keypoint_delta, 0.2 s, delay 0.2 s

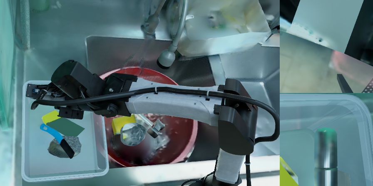R 6 758 366, -45 82 36, 0 -40 92, 19. L -344 553 34, -19 90 39, 87 -3 49, 92. Camera 1175, 26 85 46, 96 -29 0

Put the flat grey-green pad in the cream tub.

R508538503505496512505512477 L500500500500500500500500500
